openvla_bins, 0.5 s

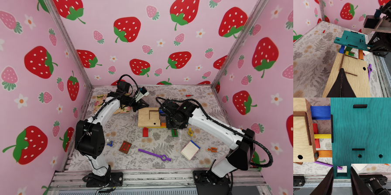R 155 167 767, 0 43 90, 100 0 -1, 38. L 2 50 814, 86 23 45, 23 62 -75, 0. Camera 893, 0 -63 -78

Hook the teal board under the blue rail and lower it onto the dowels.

128 135 129 126 129 126 0 128 129 128 127 128 128 0
